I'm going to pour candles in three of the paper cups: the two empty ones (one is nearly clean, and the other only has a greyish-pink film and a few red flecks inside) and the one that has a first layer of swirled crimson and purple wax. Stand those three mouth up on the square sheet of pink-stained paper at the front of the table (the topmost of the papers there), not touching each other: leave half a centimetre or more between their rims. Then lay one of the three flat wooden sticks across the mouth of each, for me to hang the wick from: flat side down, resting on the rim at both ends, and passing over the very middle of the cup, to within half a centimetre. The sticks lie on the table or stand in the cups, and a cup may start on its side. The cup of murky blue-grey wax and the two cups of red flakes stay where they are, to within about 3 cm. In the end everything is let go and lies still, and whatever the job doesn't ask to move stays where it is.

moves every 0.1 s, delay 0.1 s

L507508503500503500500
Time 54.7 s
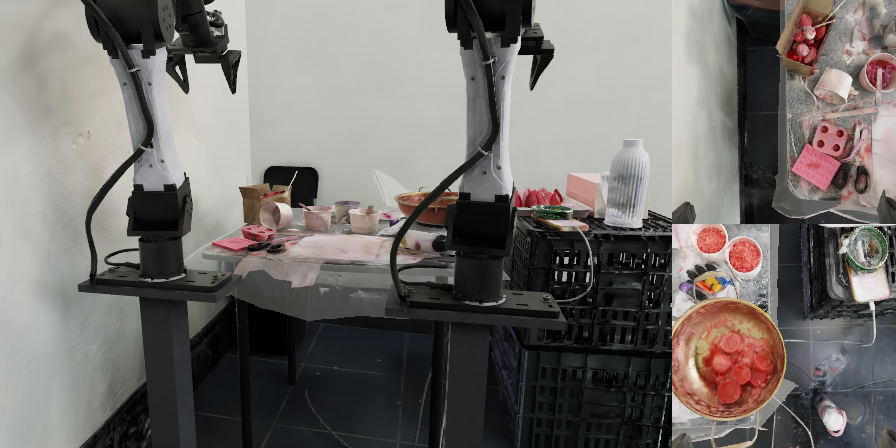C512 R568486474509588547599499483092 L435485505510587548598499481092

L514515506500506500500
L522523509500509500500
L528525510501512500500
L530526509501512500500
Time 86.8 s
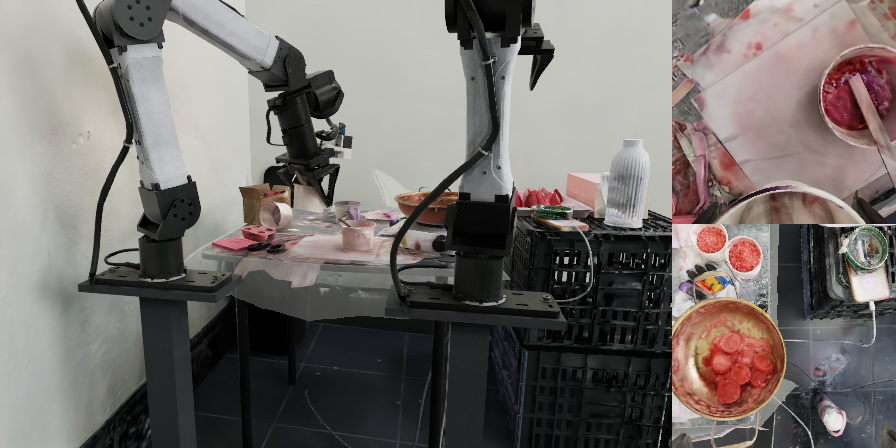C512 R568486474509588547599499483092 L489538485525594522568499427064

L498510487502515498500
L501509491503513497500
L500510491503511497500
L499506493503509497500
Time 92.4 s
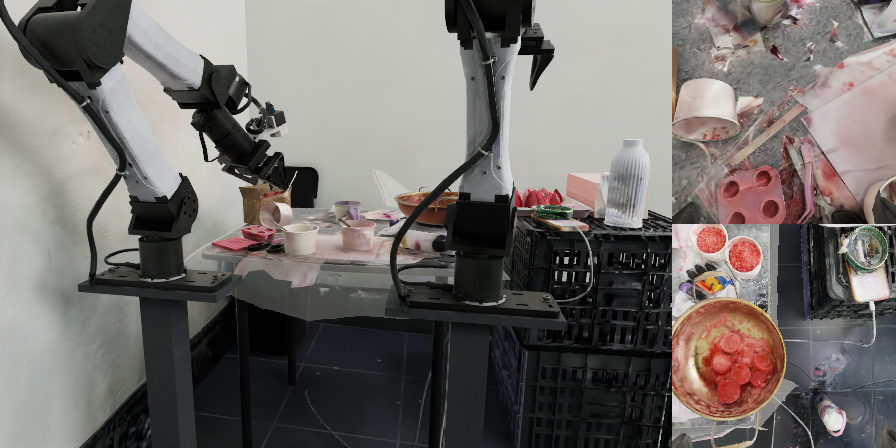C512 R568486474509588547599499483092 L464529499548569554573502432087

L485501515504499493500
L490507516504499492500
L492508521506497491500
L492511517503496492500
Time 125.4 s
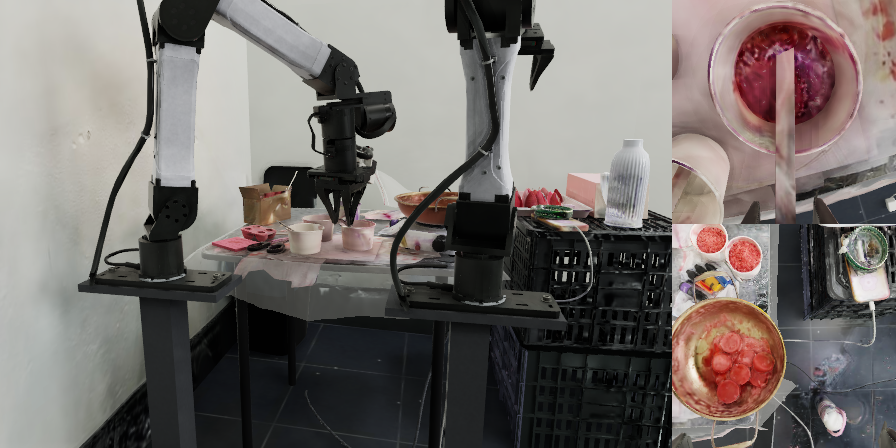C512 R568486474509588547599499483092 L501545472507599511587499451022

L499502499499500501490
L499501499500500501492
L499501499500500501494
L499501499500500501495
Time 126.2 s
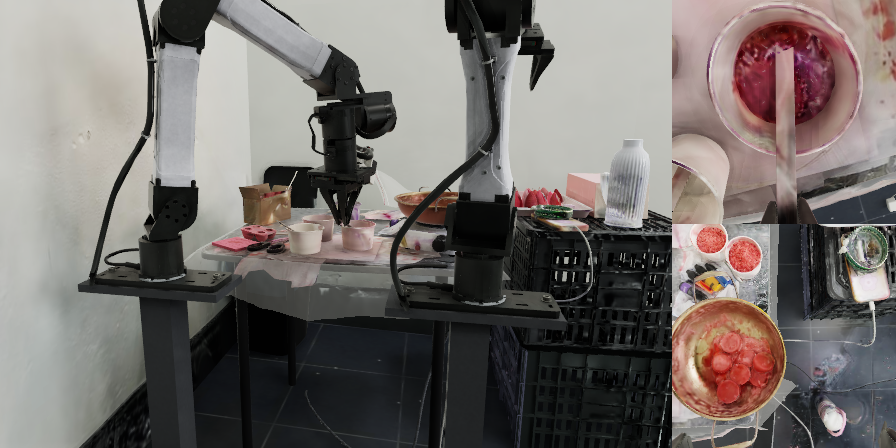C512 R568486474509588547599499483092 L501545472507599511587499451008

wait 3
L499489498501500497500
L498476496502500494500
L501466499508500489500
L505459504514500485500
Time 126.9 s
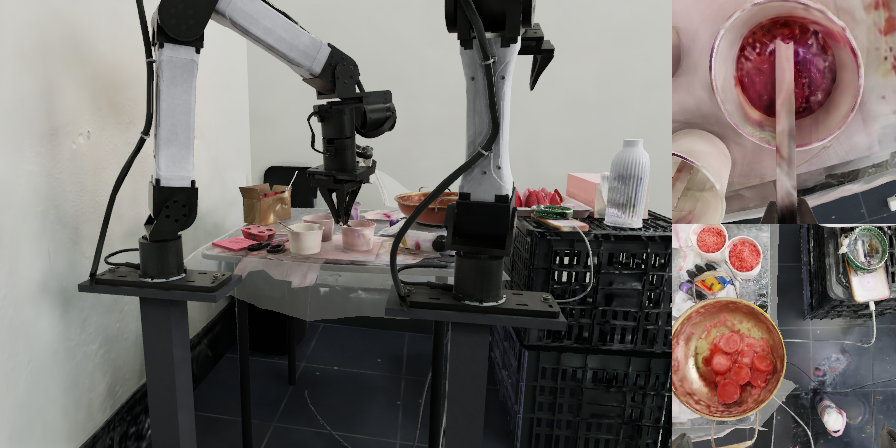C512 R568486474509588547599499483092 L501543472508599512587499451008

L505470507519499484500
L501486509521497487500
L493507507519496491500
L490515507517495494500
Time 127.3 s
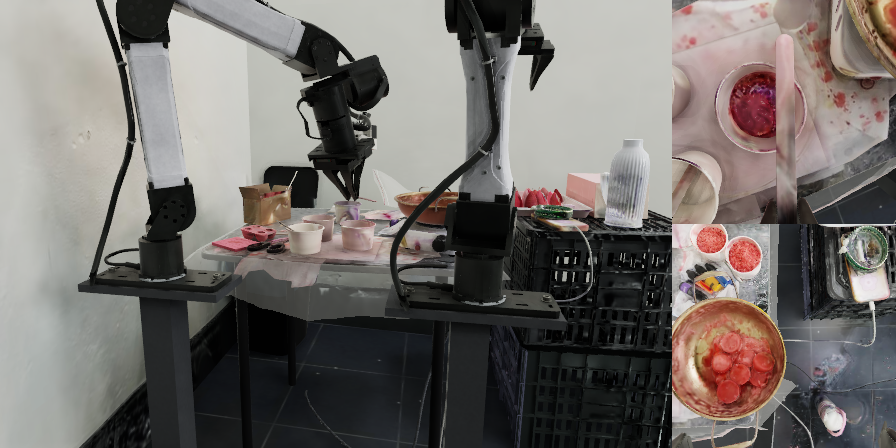C512 R568486474509588547599499483092 L506533473527592530586492449008

L488514506513496497500
L488511505510496498500
L490508505509497497500
L491508503508498497500
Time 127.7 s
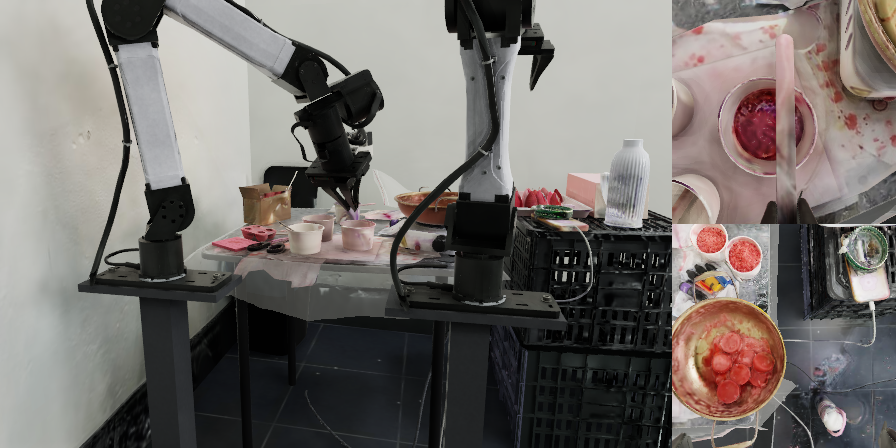C512 R568486474509588547599499483092 L505538475530585543587494451008

L491507502507498497500
L491507502507498497500
L492507502508498497500
L491505502506498498500
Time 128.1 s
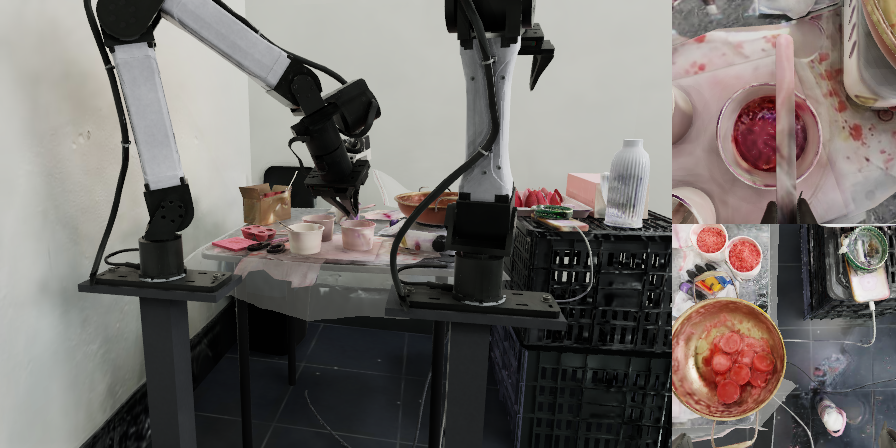C512 R568486474509588547599499483092 L505540475533581549587494451008

L490504502504499499500
L491502502503499498500
L492501501503499499500
L492500500
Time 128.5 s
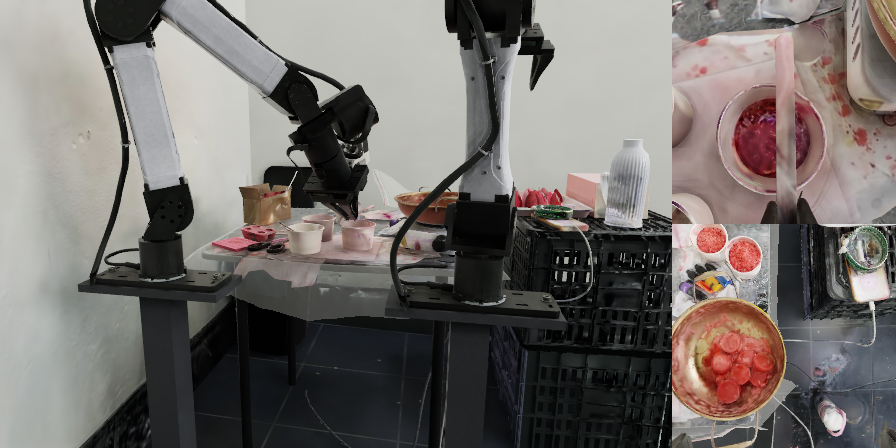C512 R568486474509588547599499483092 L505541475534579552587494451008

L493500500
L493500500
L493500500
L493501500
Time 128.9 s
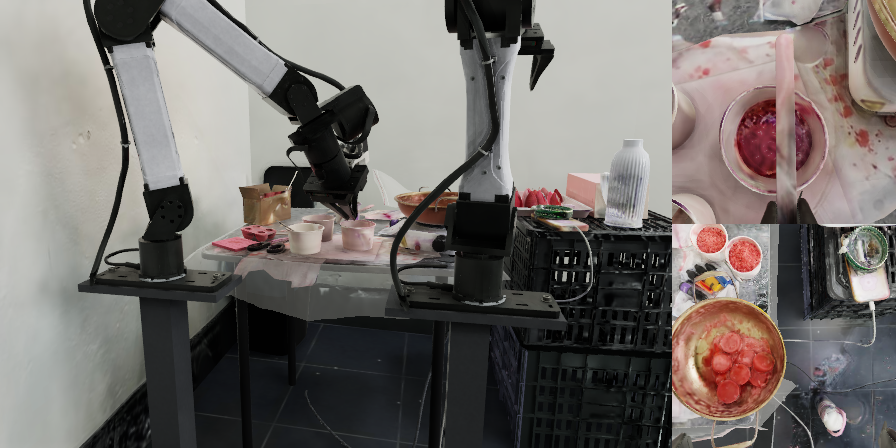C512 R568486474509588547599499483092 L505541476533578553587495452008

L493500500
L495500500
L495500500
L495500500
L495500500
L496500500
L496500500
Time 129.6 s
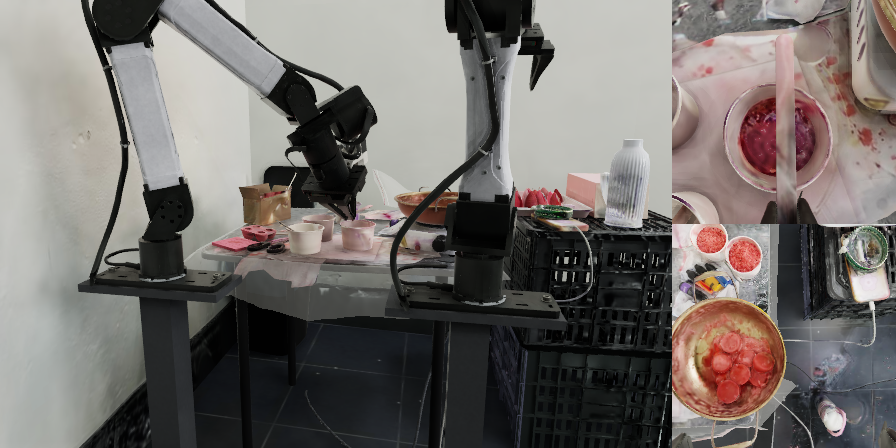C512 R568486474509588547599499483092 L504541476533578553587495452008

L497500500
L497500500
L497500500
L498500500
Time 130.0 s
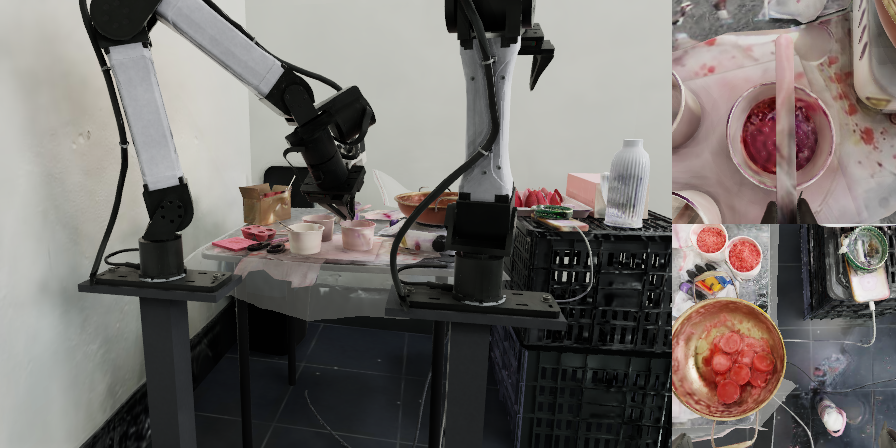C512 R568486474509588547599499483092 L503541475533578553588495452008

hold
hold
hold
hold
hold
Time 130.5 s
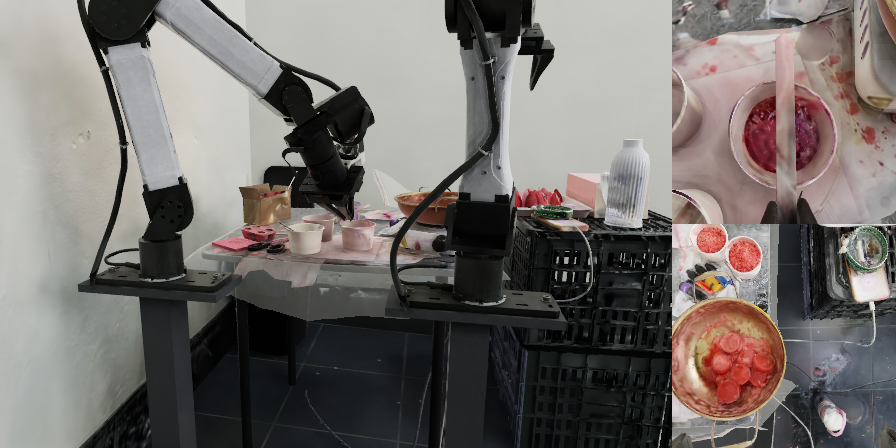C512 R568486474509588547599499483092 L503541475533578553588495452008

hold
L500503499
L500505498499499500500
L500506497
L500508497498498501500
L500511497498498503500
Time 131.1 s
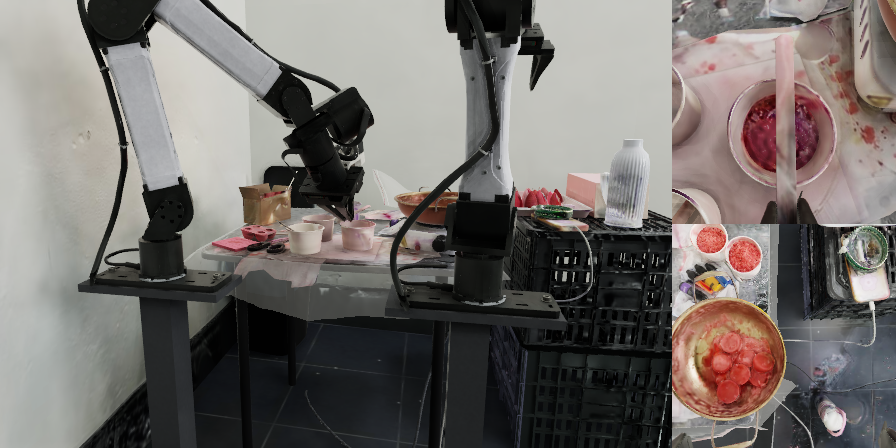C512 R568486474509588547599499483092 L503542475534577554588494452008

L500511498498498503500
L499513498498499504500
L498512499498499505500
L498514498498499505500
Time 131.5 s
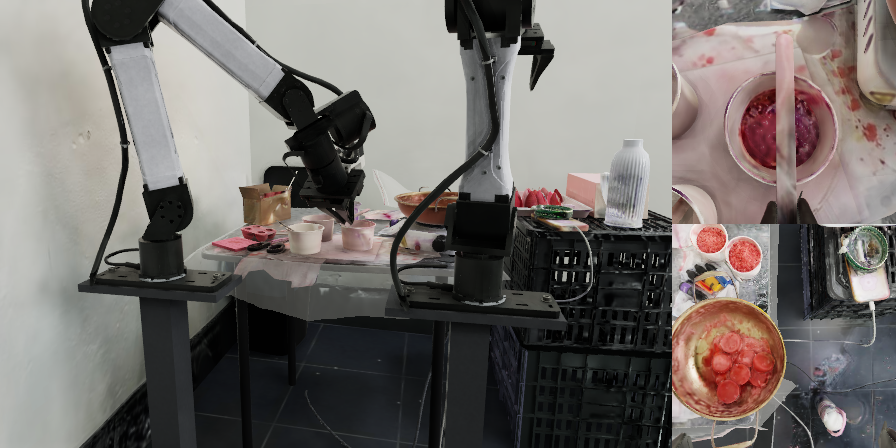C512 R568486474509588547599499483092 L503543475533578553588495454008

L498515498498500506500
L497515498498500506500
L497515499498500506500
L497515499498500506500
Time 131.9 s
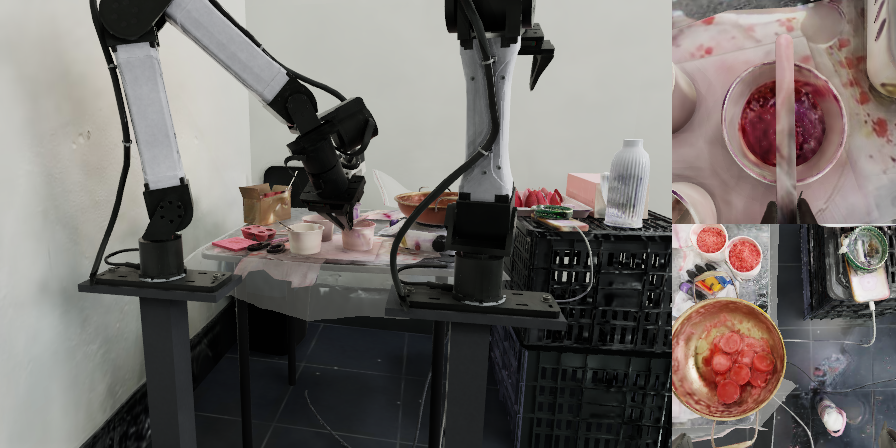C512 R568486474509588547599499483092 L503546474530580552589497454008

L496516499498500506500
L496516499498500506500
L495518498498500507500
L500500500500500500500
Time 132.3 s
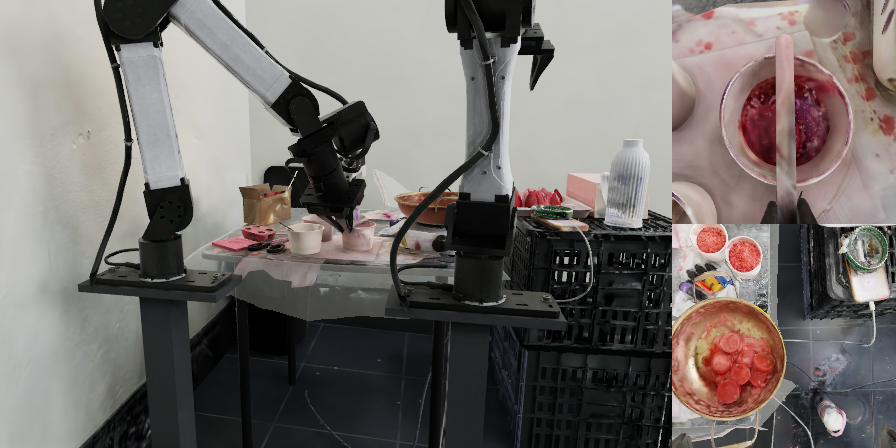C512 R568486474509588547599499483092 L502547474529580553589498454008

hold
hold
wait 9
L500501499500500500518
L500501499500500501518
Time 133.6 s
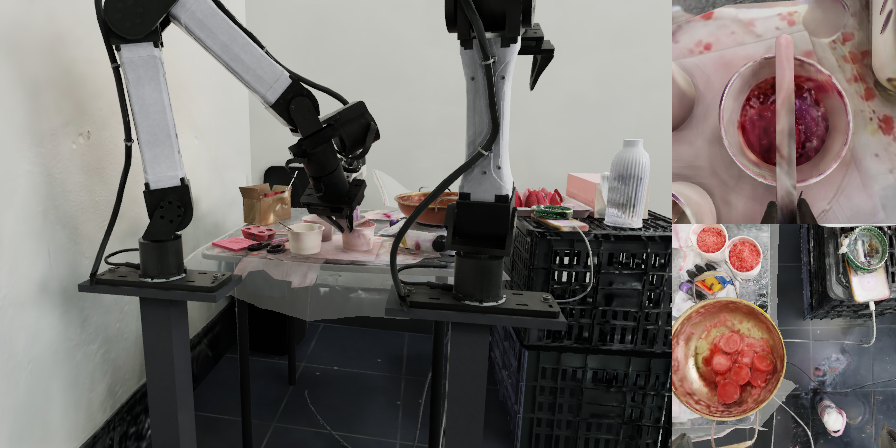C512 R568486474509588547599499483092 L503547474529580553589499454012

L500501500500500501511
hold
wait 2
L501489502502500496500
L503478502503500492500
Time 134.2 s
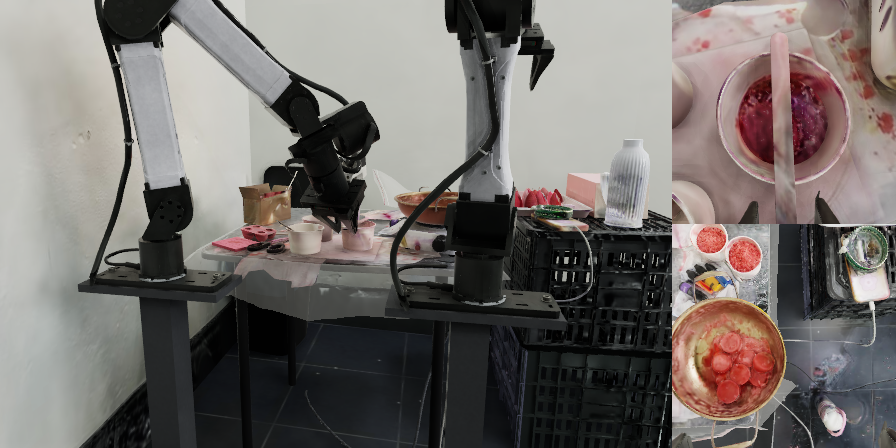C512 R568486474509588547599499483092 L503547474529580552589498454026

L501463499499504497500
L498455495494509503500
L493456495491514507500
L490457497490517505500
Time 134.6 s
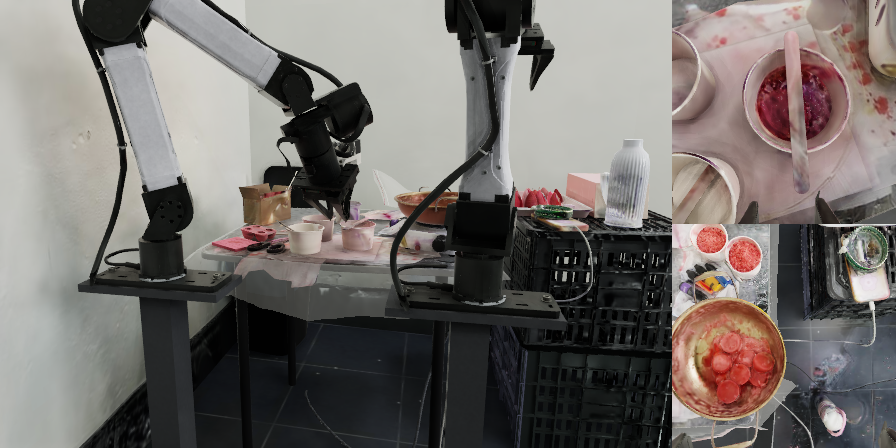C512 R568486474509588547599499483092 L499539472527584547587500450026

L479471496491517505500
L474480496492517504500
L471485496493516504500
L483488497495513502500
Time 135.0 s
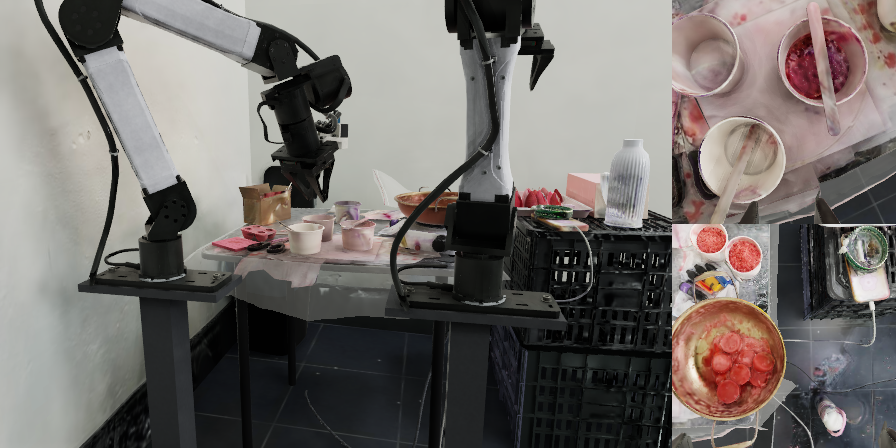C512 R568486474509588547599499483092 L488532471524591534581501441026

L485493497495513503500
L483497498495513504500
L481496499496512504500
L485496499497511502500
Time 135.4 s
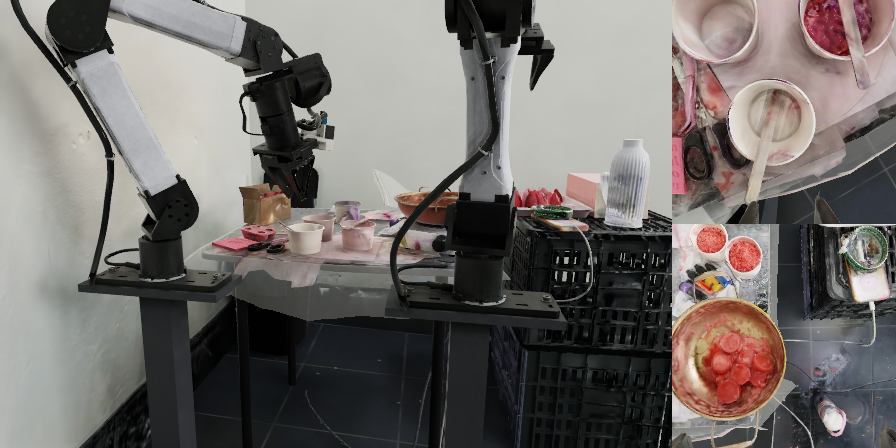C512 R568486474509588547599499483092 L480532470521595525575501434026

L489500498496511503500
L491503498495511504500
L493505498495510505500
L497504499496508503500
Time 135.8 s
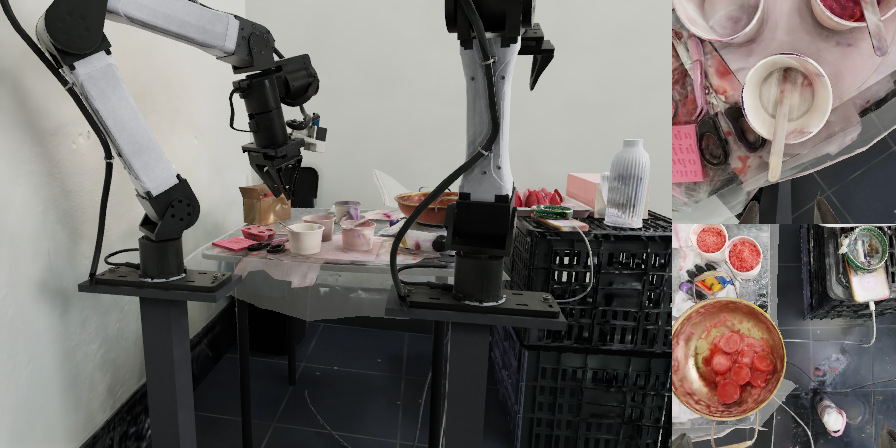C512 R568486474509588547599499483092 L476532470519596519569501428026

L500506500496508503500
L501507500495508504500
L501506500496506504500
L503506501497505503500
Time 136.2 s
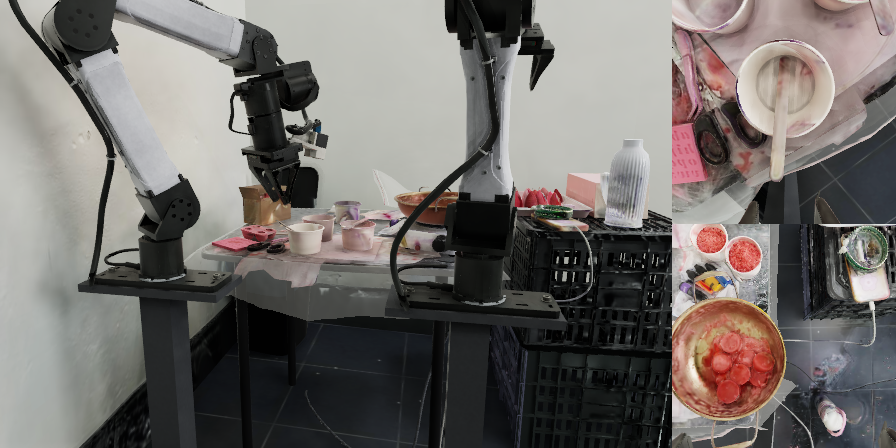C512 R568486474509588547599499483092 L475535469516598514565501424026

L504504502498504502500
L504503501498503501500
L504501502
L504500502
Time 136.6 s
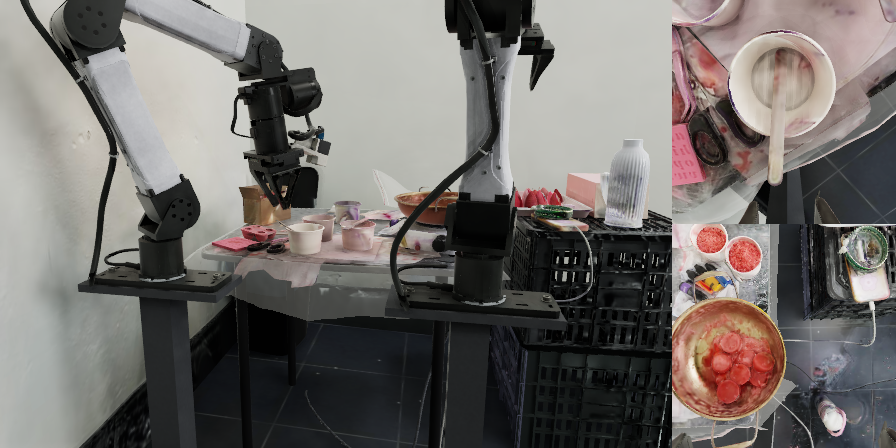C512 R568486474509588547599499483092 L475536469514598512563501422026

L504500502
L504499502
L504500502
L504500502
L504500502
L504500502
L503500502
L503499502
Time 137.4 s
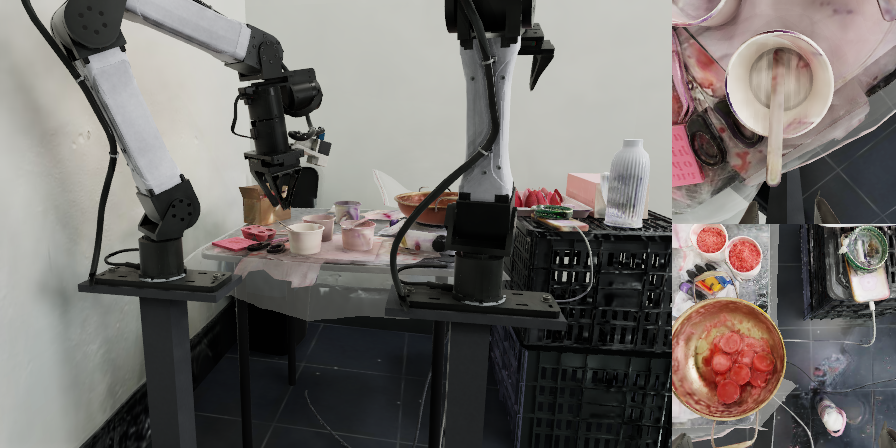C512 R568486474509588547599499483092 L475537469514598511562500422026

L503498502
L503498503
L502498503
L502498503
L502497503
L503497502
L503497502
L503497502
L503497502
L503497502
L503497502
L503497502
L502497502
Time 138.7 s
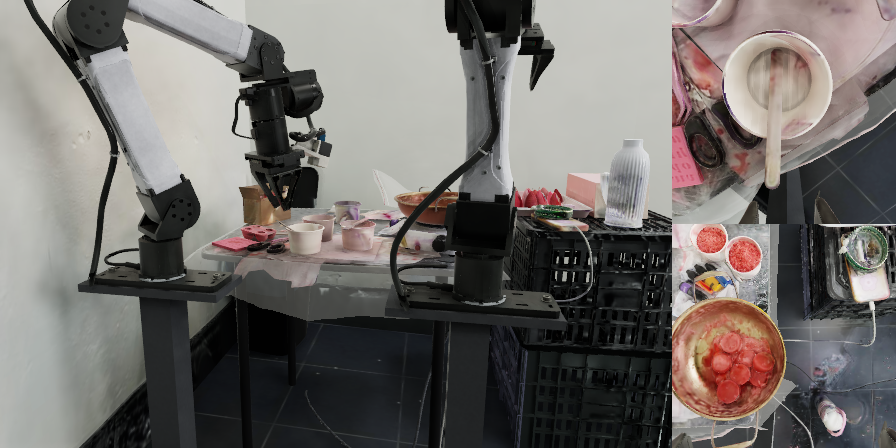C512 R568486474509588547599499483092 L475537469514598511561500421026

L501498502
hold
hold
L500506503498501502500
L500512505497501504500
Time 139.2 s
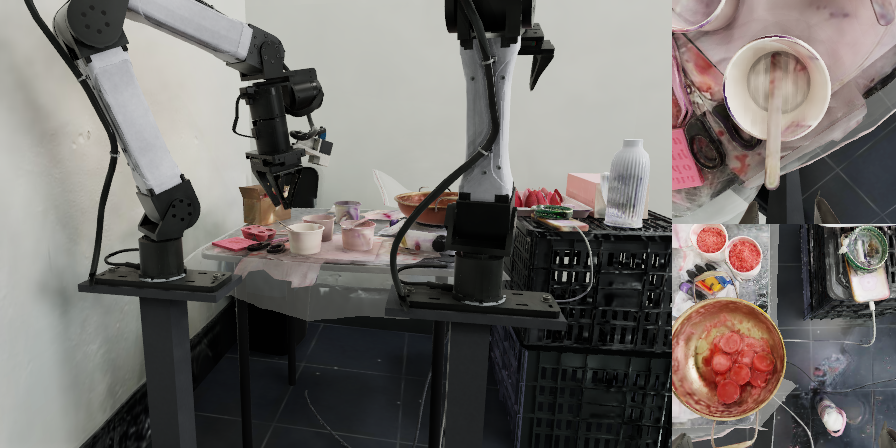C512 R568486474509588547599499483092 L476537469514598511561500421026

L499514505496501505500
L498512503497501504500
L498509503497501504500
L498509502497501503500
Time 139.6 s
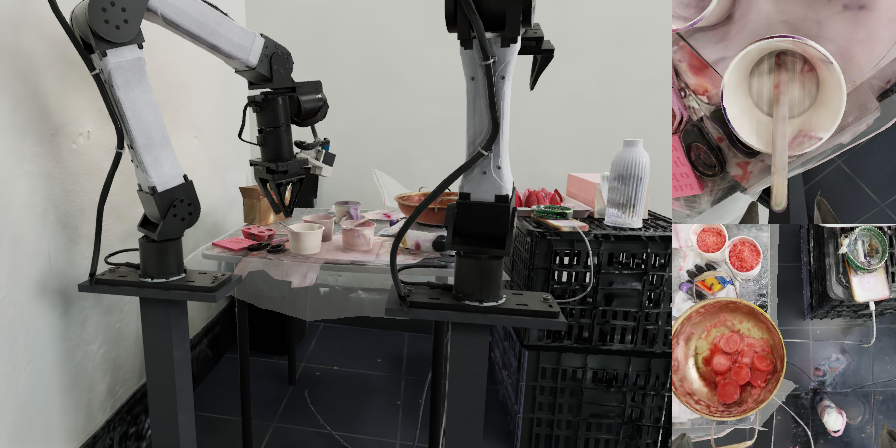C512 R568486474509588547599499483092 L476541471509599506561499421026

L498509502497501503500
L499507501498501502500
L498507500498501503500
L498507499498501503500
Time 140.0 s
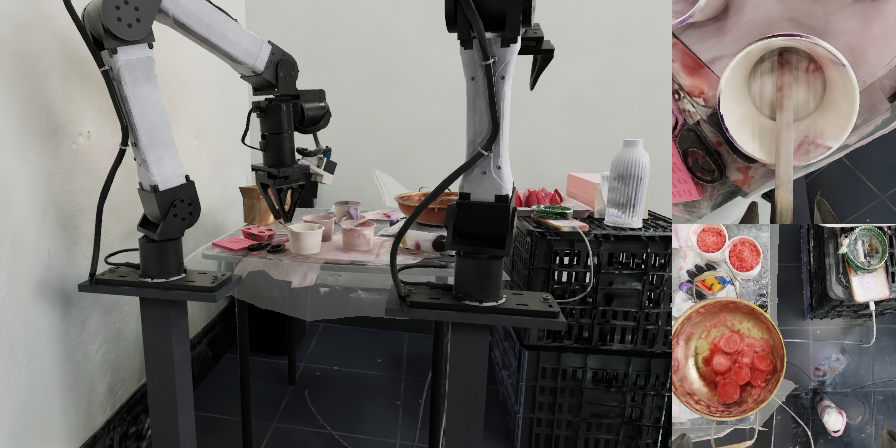C512 R568486474509588547599499483092 L475544471506600503561499420026

L498505499498500502500
L498503499
hold
hold
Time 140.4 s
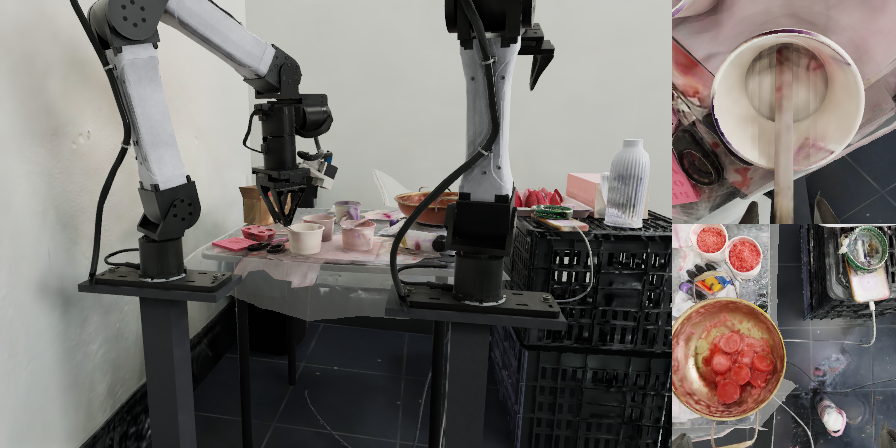C512 R568486474509588547599499483092 L475545471504600502560499420026

L499501500500500501495
L499501500500500501495
L499501500500500501490
L499501500500500501490
L499501500500500501491
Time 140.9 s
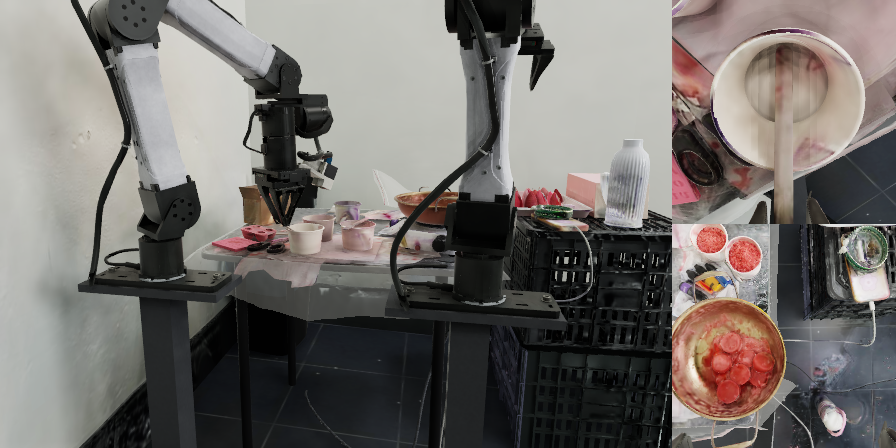C512 R568486474509588547599499483092 L475545471504600502560499420015

L499501500500500501494
L499500500500500500495
L499500500500500500495
L499500500500500500495
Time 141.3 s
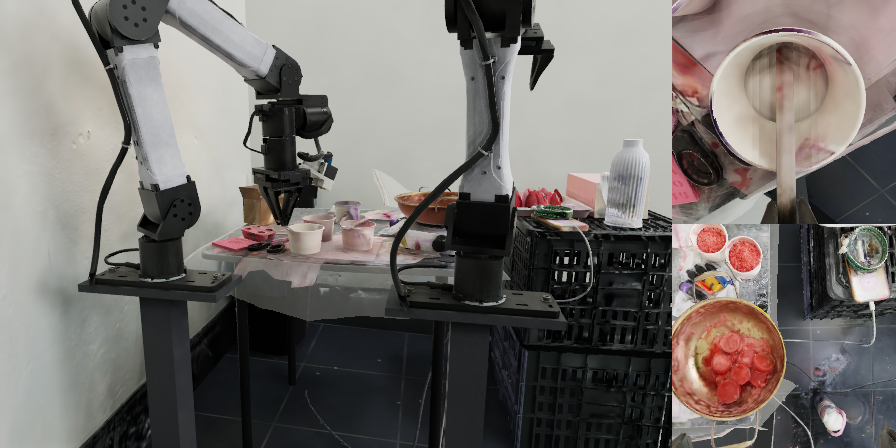C512 R568486474509588547599499483092 L475545471504600501560499420008

L499500500500500500495
L499500500500500500505
hold
hold
hold
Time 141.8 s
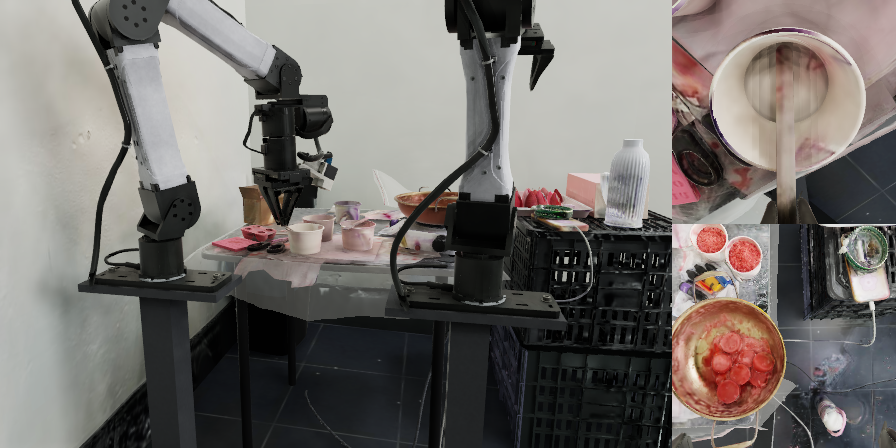C512 R568486474509588547599499483092 L475545471504600501560499420008

L498492499503500498500
L497484498505500495500
L494469496510500490500
L492459494513500487500
L492458496513502485500
L493461499512505485500
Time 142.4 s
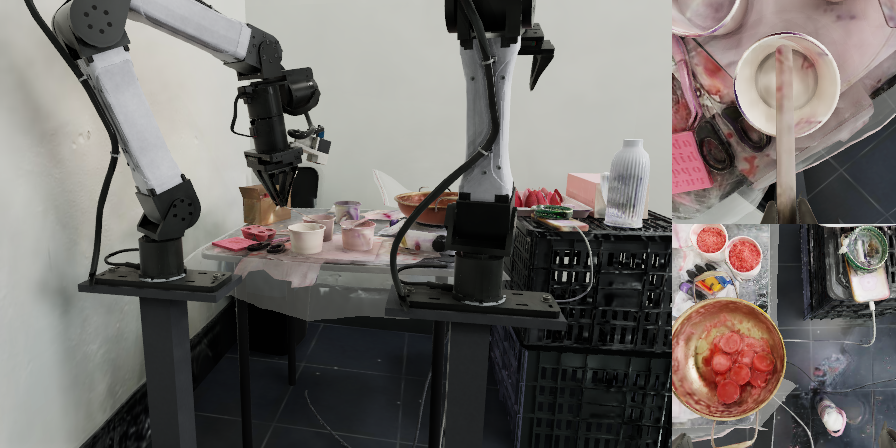C512 R568486474509588547599499483092 L474534470517598513560500420008

L501474514510507487500
L509484527508509488500
L513492532506510490500
L515500532505512491500
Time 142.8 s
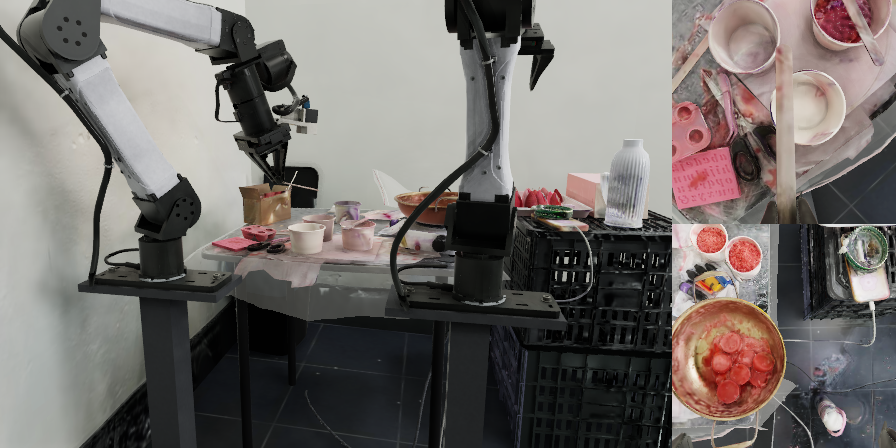C512 R568486474509588547599499483092 L474525477531592524559501419008

L517504532506513489500
L516506528506513490500
L512518519504514490500
L510529512503513491500
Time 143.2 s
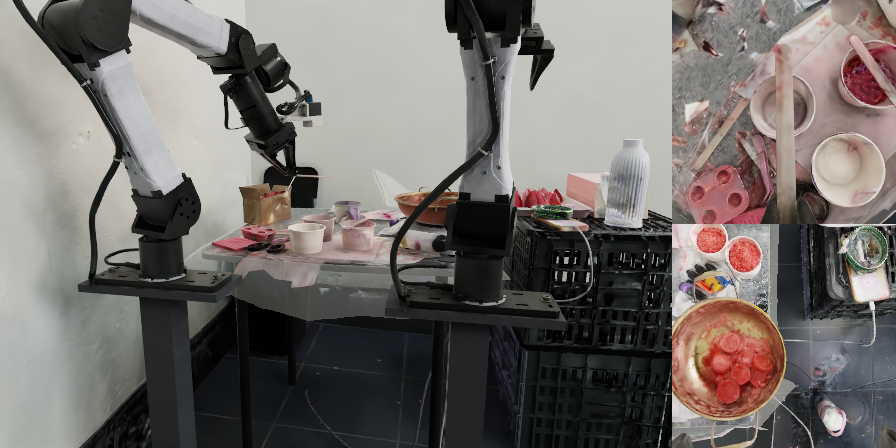C512 R568486474509588547599499483092 L478524491544584531553504415008

L507530502500511494500
L506530496499510495500
L505527495499509494500
L503528494498508495500
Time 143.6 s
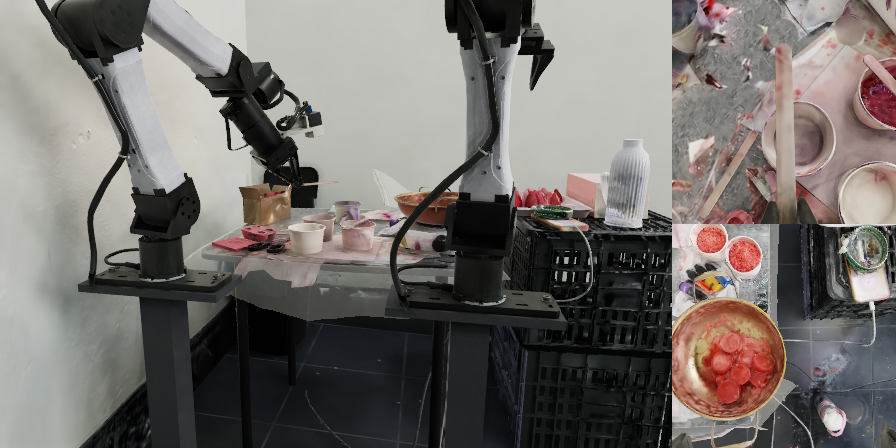C512 R568486474509588547599499483092 L480530496554578533546506411008

L502524491497506496500
L502521490498506497500
L502519490498505497500
L501519490498504497500
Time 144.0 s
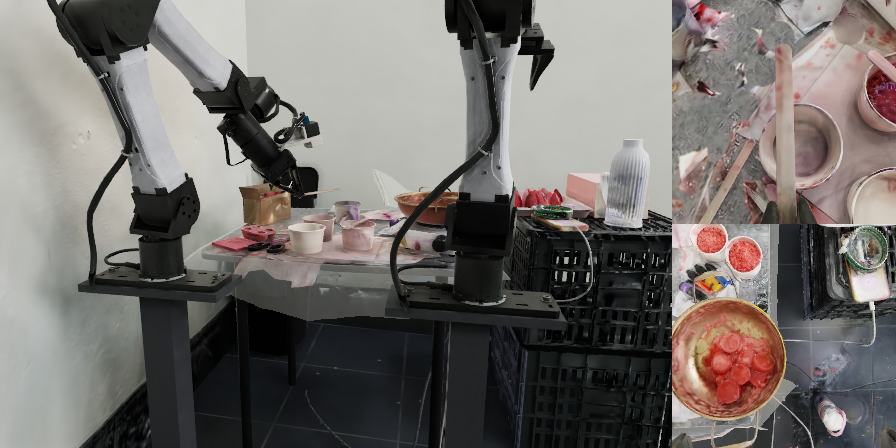C512 R568486474509588547599499483092 L481534497559574532542506409008

L501519490497504498500
L501517490497504498500
L501517490497503498500
L500517490497503498500
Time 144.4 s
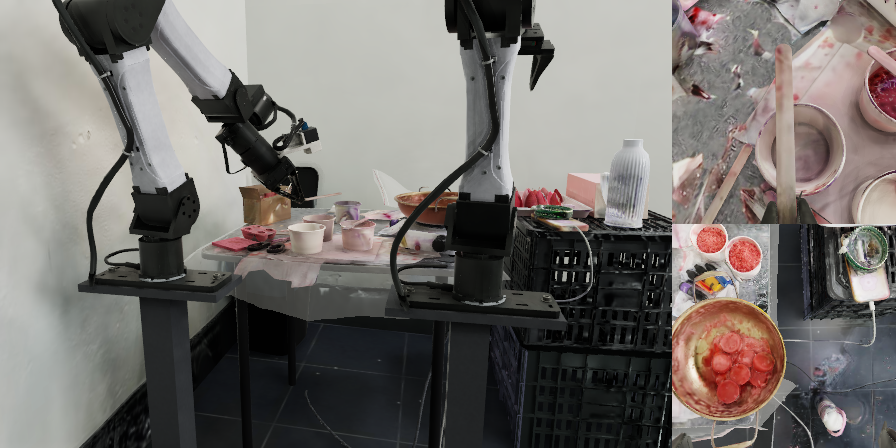C512 R568486474509588547599499483092 L481537497561572532540507409008

L500516490496503499500
L500513490496502499500
L500511490496502499500
L500510490496502500500
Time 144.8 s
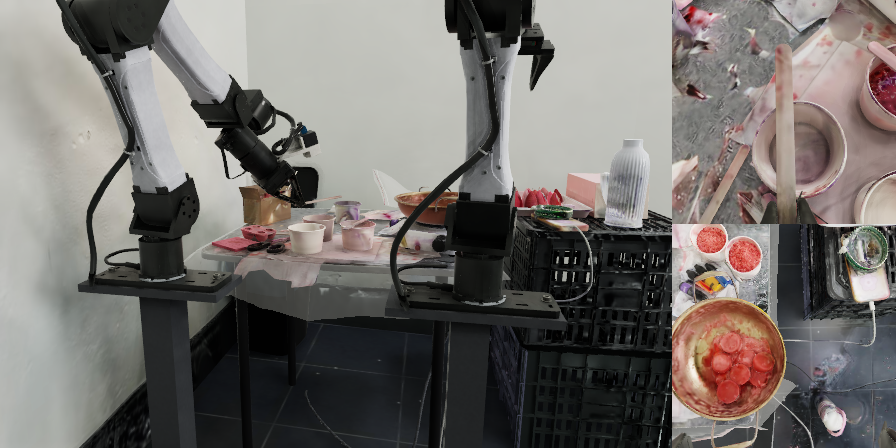C512 R568486474509588547599499483092 L481539497562572532539506408008

L500510490497502500500
L500509491497502500500
L500510490496502500500
L500510490496501500500
L500509491496501500500
L500510491496501500500
L500510491496501500500
L500509491496501500500
L500510491496501500500
L500509491496501500500
L500510491496501500500
L500509491496501500500
L500510491496501500500
L500509491496501500500
L500510491496501500500
L500510491496501500500
L500510491496501500500
L500510490496501500500
L500510491496501500500
L500508492497501500500
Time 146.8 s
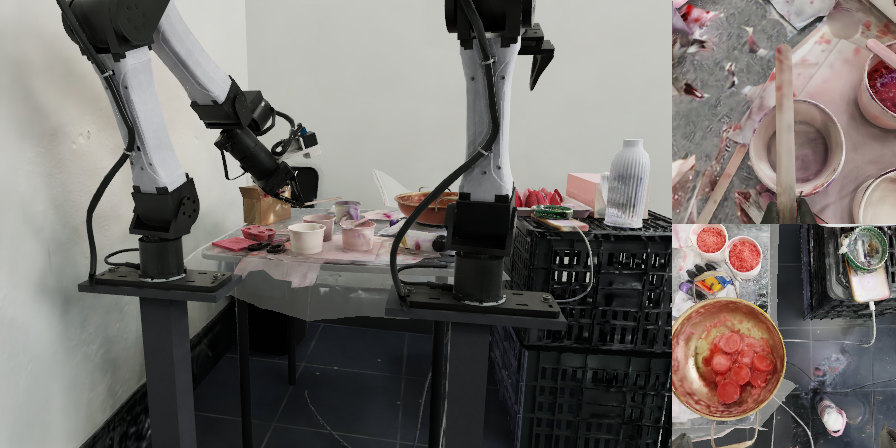C512 R568486474509588547599499483092 L481539497562572531539506408008

L500507493497501499500
L500506493497501499500
L500506493
L500506493
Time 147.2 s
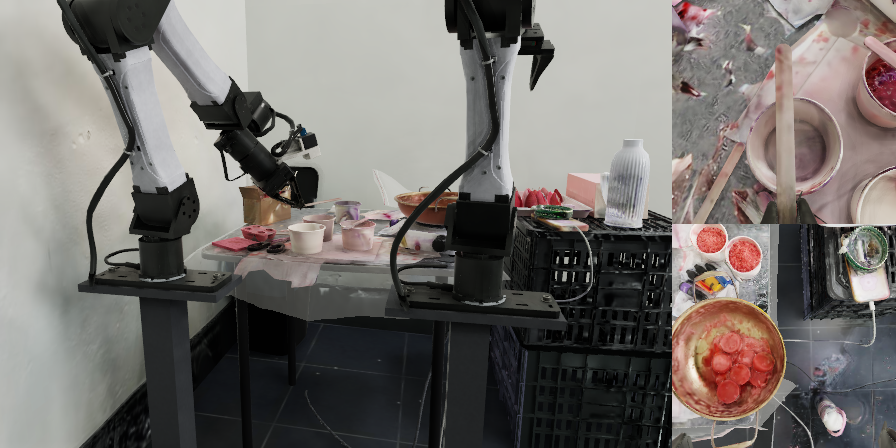C512 R568486474509588547599499483092 L481539496563572530539505408008

L500506494
L499509494497502501500
L498512494497503502500
L497512494497503502500
L497512494497503502500
L497512493497503502500
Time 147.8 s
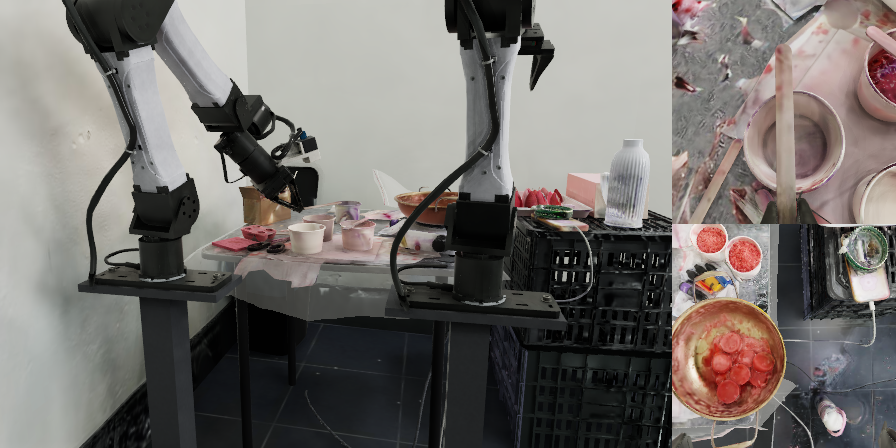C512 R568486474509588547599499483092 L481541496562573529537505407008

L497512493497503502500
L498512492496502502500
L498514492495502502500
L498512492495501501500
